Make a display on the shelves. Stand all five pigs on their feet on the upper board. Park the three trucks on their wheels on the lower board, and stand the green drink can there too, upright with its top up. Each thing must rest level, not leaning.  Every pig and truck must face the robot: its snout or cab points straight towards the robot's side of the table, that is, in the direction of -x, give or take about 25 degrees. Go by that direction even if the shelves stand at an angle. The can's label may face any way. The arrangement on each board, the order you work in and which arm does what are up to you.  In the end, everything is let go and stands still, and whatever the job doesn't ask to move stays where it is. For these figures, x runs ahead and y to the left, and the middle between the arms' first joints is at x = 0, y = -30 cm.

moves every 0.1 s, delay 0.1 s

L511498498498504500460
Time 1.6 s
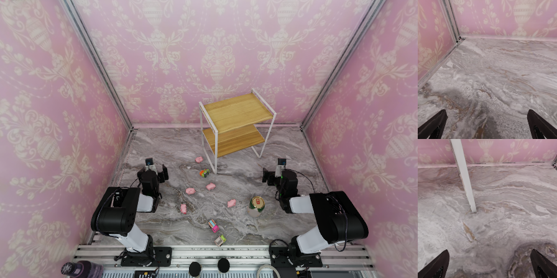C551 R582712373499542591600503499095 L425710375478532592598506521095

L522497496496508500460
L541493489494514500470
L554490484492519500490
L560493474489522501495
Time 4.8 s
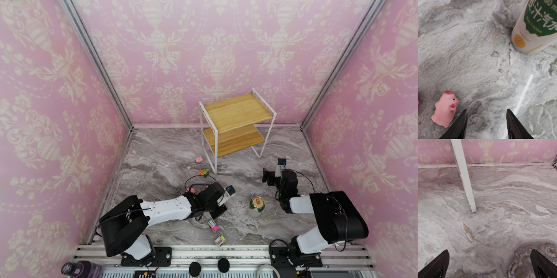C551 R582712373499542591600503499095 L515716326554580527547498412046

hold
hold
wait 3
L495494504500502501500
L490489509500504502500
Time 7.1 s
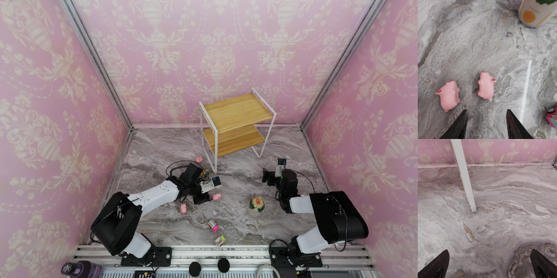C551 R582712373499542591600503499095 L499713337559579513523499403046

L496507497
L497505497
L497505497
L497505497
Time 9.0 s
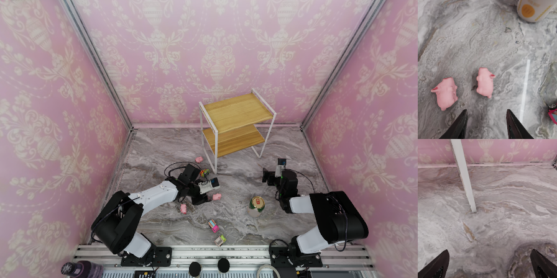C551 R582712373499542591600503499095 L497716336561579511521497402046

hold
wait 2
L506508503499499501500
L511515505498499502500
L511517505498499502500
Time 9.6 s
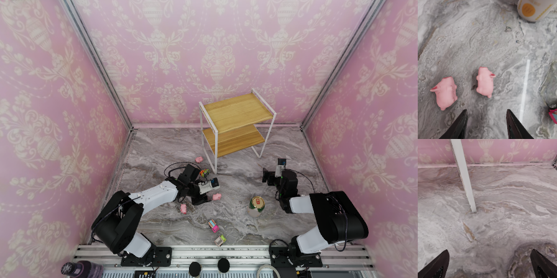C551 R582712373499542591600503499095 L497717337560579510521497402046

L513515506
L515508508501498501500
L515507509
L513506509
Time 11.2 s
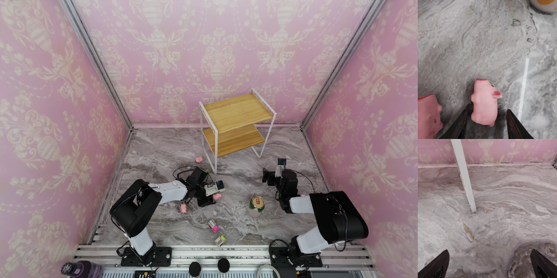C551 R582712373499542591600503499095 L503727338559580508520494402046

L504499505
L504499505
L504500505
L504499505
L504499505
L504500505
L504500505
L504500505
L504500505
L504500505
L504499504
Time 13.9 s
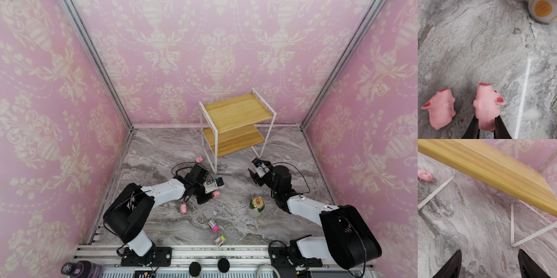C551 R554697371461536585578463551067 L502721339558581511524496403016

R453478475517468481500 L478446488490509499490
R454477474519468482500 L478450480485512499490
R456478472521468483500 L481457475484512498490
R457479471522468484500 L483462473485512497490
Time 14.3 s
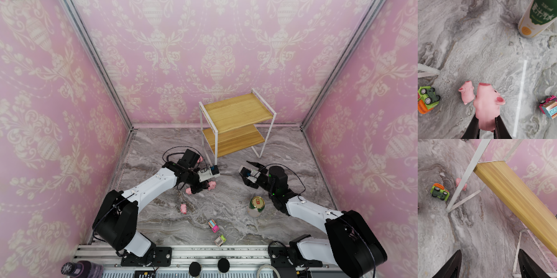C551 R538691363440533573546440565067 L496700343560580507520493402016

R459482468524469486500 L486475472486510497490
R460482467525469487500 L489481474488508497490
R462483465527469489500 L493489479491506497490
R463483463528469490500 L496493484493505498490
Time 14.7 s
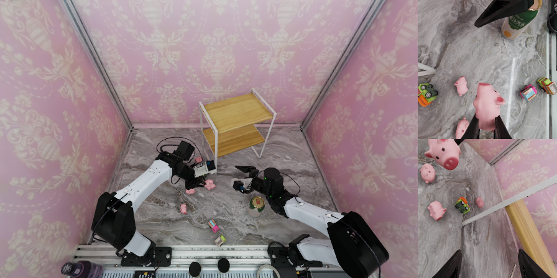C551 R525689354425531558516423562067 L493691339561579496514484402016

R466483462529470492500 L497495488495503498490
R468485460529470494500 L498495491496503497490
R474486464527474496500 L498496493497502497490
R479489467524477497500 L499496493497502497490
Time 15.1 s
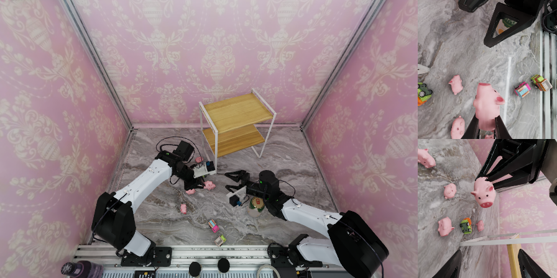C551 R515686345414527543495411545067 L493691338561579493512482402016

R485493473519482498500 L499497494497502497490
R489495478514486499500 L499496494497502497490
R494497485509491500500 L499497494497502498490
R497498490505494500500 L499497494497502498490
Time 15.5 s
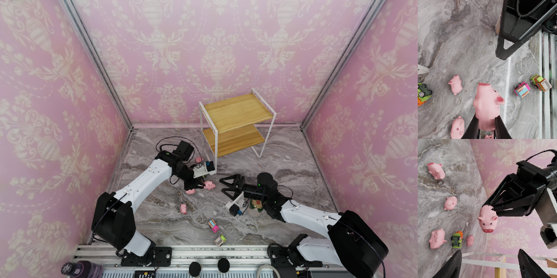C551 R510684337408522531485404525067 L493691337561579493512481402016

R498499492503496500500 L498497494497502498490
R498500493502497500500 L499497494497502498490
R499500494 L499497494498502498490
R499500494 L499496494498502497490
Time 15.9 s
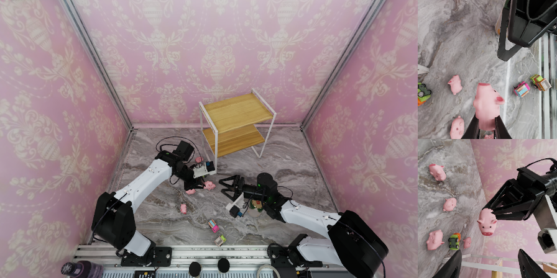C551 R509683336407522529484403520067 L493691337561579492512481402016

R499500494 L499496494498502497490
R499500495 L499496494498502497490
R499500495 L499496494498502497490
R499500495 L499496494498501497490
R499500495 L499497495498501498490
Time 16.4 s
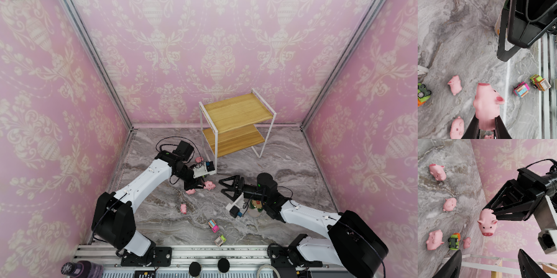C551 R509683336407522529484403520067 L493691337562578492511481402016

R499500495 L499498495
R499500495 L498498495
R500500496 L498498496
R500499497 L499498496
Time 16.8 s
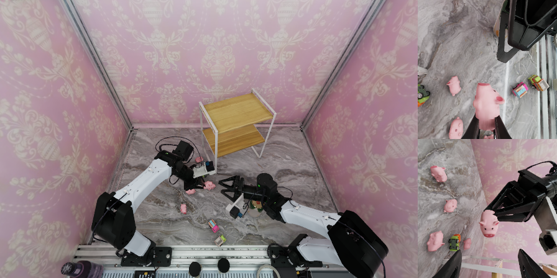C551 R509684335406522528483403520067 L493690337562578491511480403016

R500498498 L499498496
R500498499 L499498496
R500498499 L499498496
R500498499 L499498496
R500498499 L499498497
R500498499 L499498497
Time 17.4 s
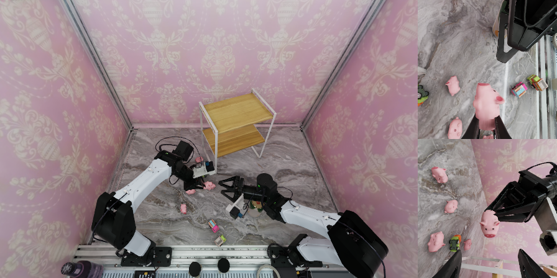C551 R509684335406522527483403520067 L493690336563577490510479403016

R500498499 L499499498
R500498499 L499499499
R501498499 L499499499
hold
hold
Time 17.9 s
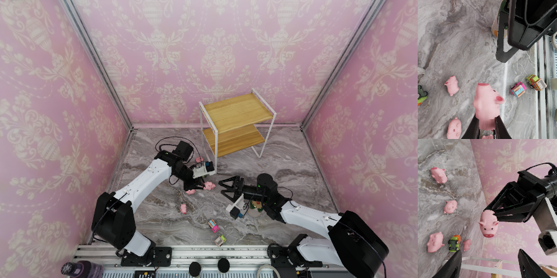C551 R509683335406521527484403519067 L493690336563577490510479403016

hold
L499499499
R489504505501497501500 L500500499
R480506508502495501500 L500501500
R478506509502495501500
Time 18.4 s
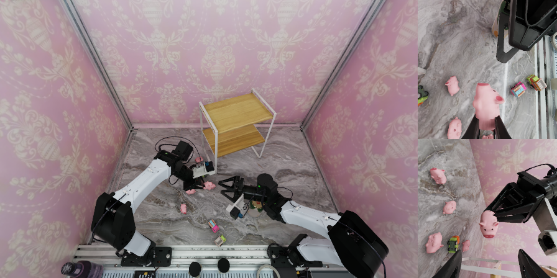C551 R508684335406521526483403519067 L492690336563577490510479403016

R477498509503496502500
R478490509504498504500
R479491509504499503500
R482495509502501502500
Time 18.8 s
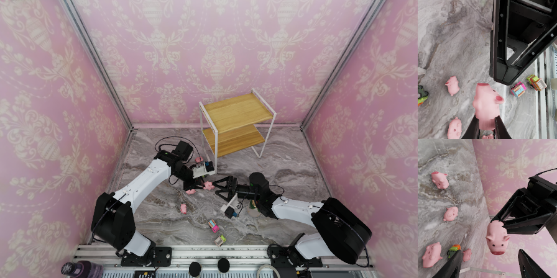C551 R502687336405521521482403518067 L492690336563577490510479403016

R485496510
R488496511501503501500
R489497512501503501500
R489497512500503501500
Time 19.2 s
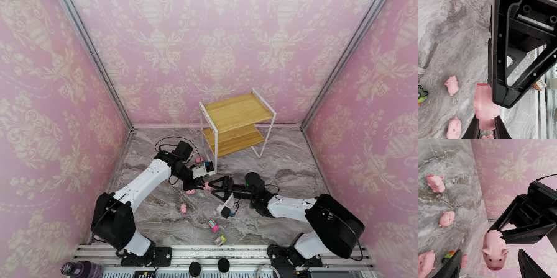C551 R498687336404520520483403516067 L492690336563577490510479403015

R488498512500503501500
R489498511500503501500
R492497510500503501500
R495497509500503501500
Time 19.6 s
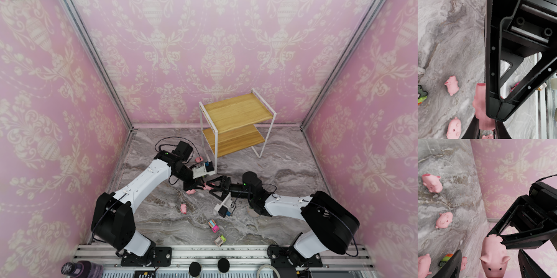C551 R496687336404520520483403516067 L492690336563577490510479403015

R496497509500503501500
R496497509499503501500
R496497509499503501500
R496497509499503501500
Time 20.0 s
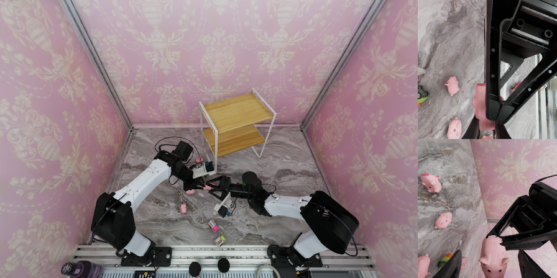C551 R495687337404520520483403515067 L492690336563577490510479403015

R496498509499503501500
R496498509499503501500
R496498509499503500500
R496498508
R496498508
R496498508
R496498508
R496499508
R497499508
R497499508
R497499508
R497499508
R497499508
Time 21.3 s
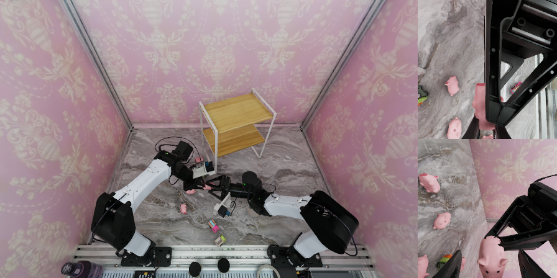C551 R495687337404519520484403515067 L492690336563577490510479403015

R497501507
R499504504
R500505502
R500504500
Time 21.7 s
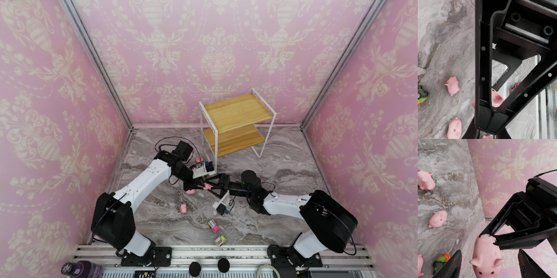C551 R494686339404519522484402515067 L492690336563577490510479403015

R500503500
R500503500
R500503500499500500460
R500503500499500500460
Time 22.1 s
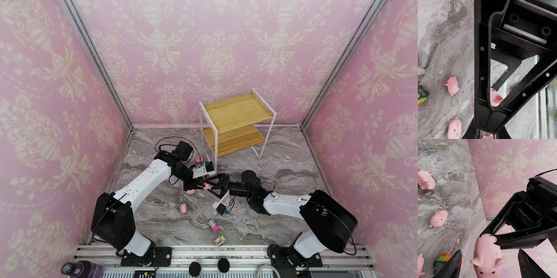C551 R494686339404519522484403516057 L492690336563577490510479403015

R499503500499500500460
R500501500500500500473
R500501500500500500475
R500501500500500500477
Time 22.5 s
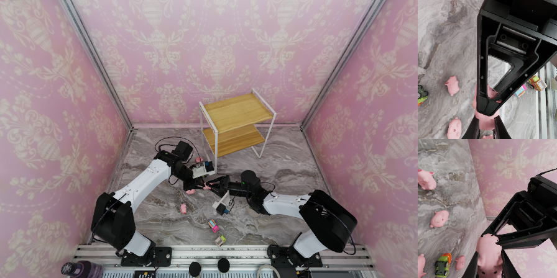C551 R494686339405520522484403516025 L492690336563577490510479403015

R500501500500500500477
R500501500500500500477
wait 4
L500500500500500500529
L500500500500500500529
L500500500500500500523
hold
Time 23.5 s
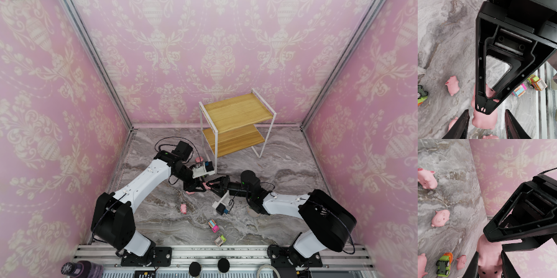C551 R494687339405520523484403517024 L492690336563577490510479403043

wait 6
L494491501
L487483502
R511497497 L478485507501495503500
R522495494 L471491512503490505500
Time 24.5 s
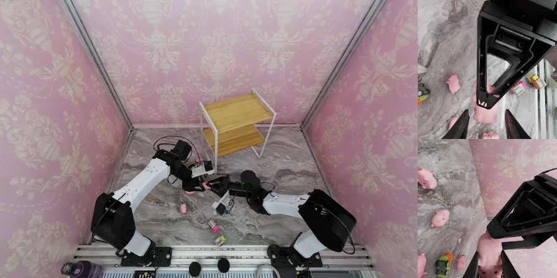C551 R494687339405520523484403517024 L490689337563577491511479403043

R531486503494505501490 L472517515504482508500
R534480515487511501490 L475536519507476510500
R529475529479518501490 L482549530509469510500
R523475536471522502490 L489548548513464508500
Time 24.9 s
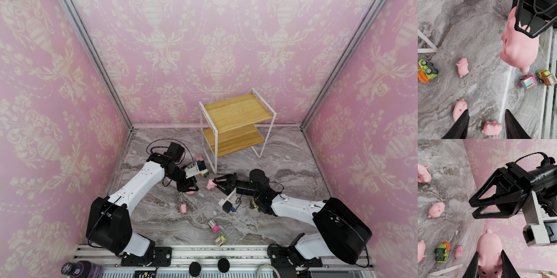C551 R503680341406517528488403521024 L483696339557582499527480406043

R521471541468526503490 L499537565517462504500
R524471543466529504490 L507530573518462501500
R530474540466531506490 L511522570517465498500
R533475537466532507490 L510517563516468496500
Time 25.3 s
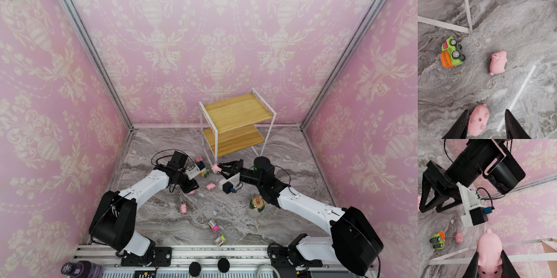C551 R507668353412520543501411545024 L481712351547585523556491418043

R537476533467533508490 L508506550514474495500
R539474531468534510490 L506500540512479495500
R543474528470535512490 L504496528510485496500
R545475526471535513490 L502495518507490498500
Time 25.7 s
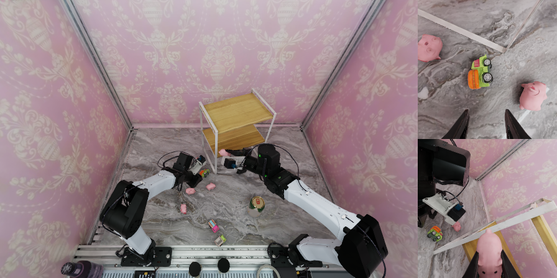C551 R516657363425527561526427564024 L484717363543581540572496431043

R547477524473536514490 L501496511505494499500
R547477522475536515490 L500497508504495500500
R548480520477537516490 L500498507503496500500
R549483520478537517490 L500499506503496500500
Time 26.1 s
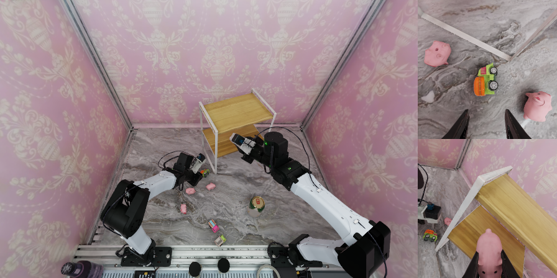C551 R527646371443532576557449564024 L484717365542579544575497434043

R549487521480538518490 L500499506503497500500
R548490522481538518490 L500499506503497500500
R549491521483538519490 L500499505503497500500
R550490520486539519490 L500499505502497500500
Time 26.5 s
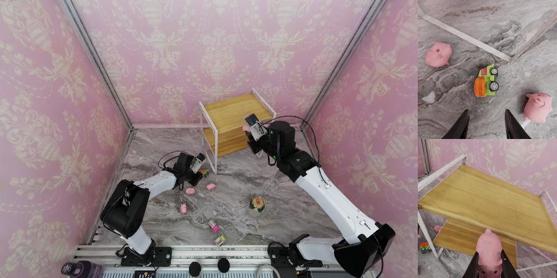C551 R538639376461535585581469550024 L484716366542579545575497434043

R551489519489539520490 L500499505502497501500
R551489518491538520490 L500499505502497501500
R544494521493533516490 L500499505502497501500
R538499525494527512490 L500499505502497500500
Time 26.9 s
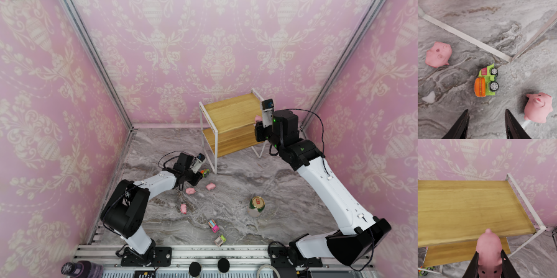C551 R551632383487539591598494517024 L484717366542579545575497434043

R526505523495518507490 L500499505502497500500
R519509520496511503490 L500498505502497500500
R513507511498507501490 L500498505502498500500
R510502505499505500490 L500498505502498500500
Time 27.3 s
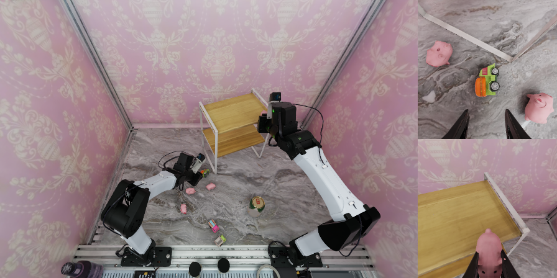C551 R557634390498542591600502501024 L484717366542579545576497435043

R508498502500504499490 L500498504502498500500
R508497502500503499490 L500498504502498500500
R508497502500503499490 L500498505502498500500
R508497502500503499490 L500498505503498500500
R508498502500503499490 L500498504503498500500
R508498502500503499490 L500498504
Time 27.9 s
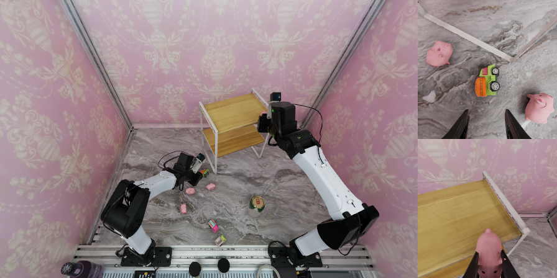C551 R557634391498542591600503500024 L484717366541579545576497435043

R508498502500503499490 L500499504
R508498502500503499490 L501499503
R508498502500503499490 L500499503
R507499502500503499490 L500499503
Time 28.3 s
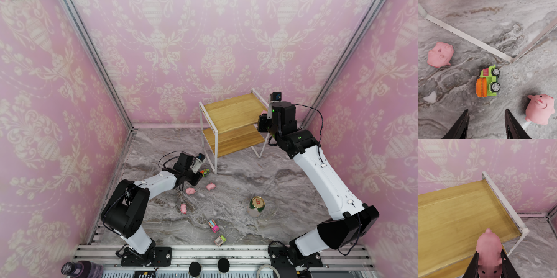C551 R558634391499542591600503500024 L484717366541579546576498435043

R505500501 L500499503
R503501500 L500499503
R502502500 L500499503
R502501500 L500499503
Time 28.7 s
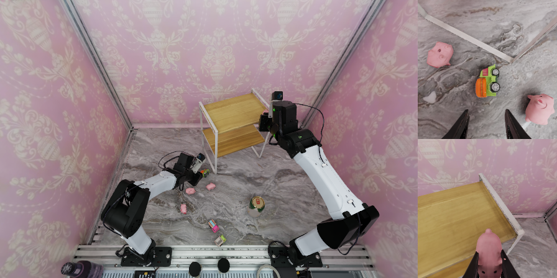C551 R559633391500542591600503498024 L484717366541579546576498435043

R502501500 L500499503
R502501500 L500499503
R502501500 L500498503
L500499502
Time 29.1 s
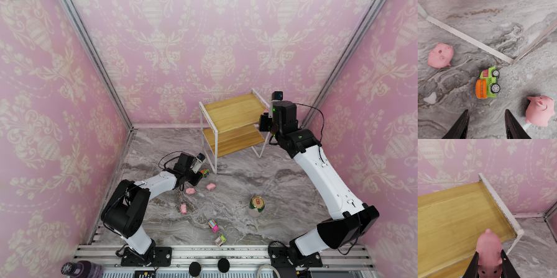C551 R559633391500542591600503498024 L485717366541578547577498436043

hold
hold
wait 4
R497502510498500499490 L501502499504500496509
R495503520496501498490 L502504497509500492509
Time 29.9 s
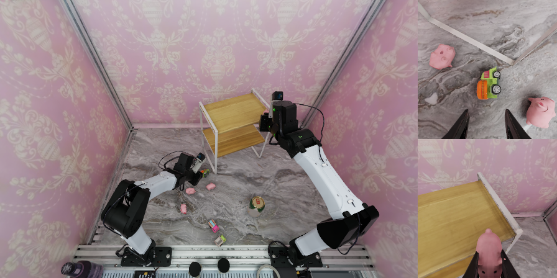C551 R559634391501542591600503498024 L485716367541578547577498436043

R493506527495501498490 L505510501510500492505
R494511525493501497490 L510506510510500492500
R497511516494500498490 L515497519511500492500
R499511509496500498490 L514499517508501494500
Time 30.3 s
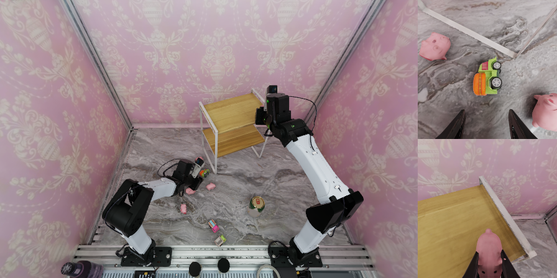C551 R557634400503546589600501497024 L484723366544573552578499437051

R501511504497500499490 L512502513505501496500
R500511504 L510503511503501497500
R499513505 L509502510502501498500
R498514506 L509498511503501498500
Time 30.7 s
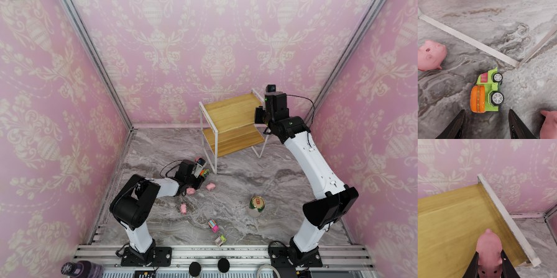C551 R557636402504547588600500496024 L487725368545571554577499437051

R498513505 L508494511503500498500
R497514505 L509494512503500498500
R497515504 L508496512503500498500
R497515504 L507498512502500498500
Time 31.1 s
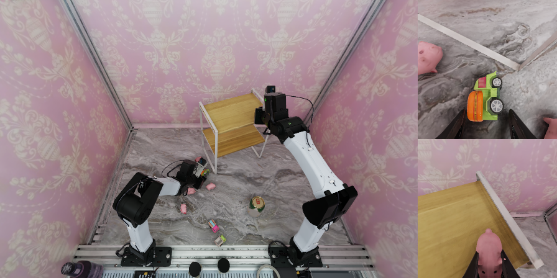C551 R558638403504548587600499495024 L488727369546570554577498436051

R497512503 L506497509
R497506502 L504496507
R497502501 L503496505
R498502501 L503496505
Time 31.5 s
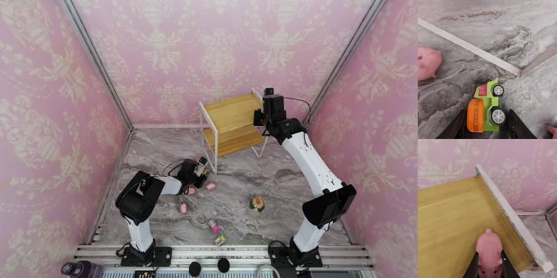C551 R558641403505549587600499495024 L489727371546570555577498436051

R498502501 L503496505
R498502500 L503496505
R498502500 L502496504
R498502500 L501498502
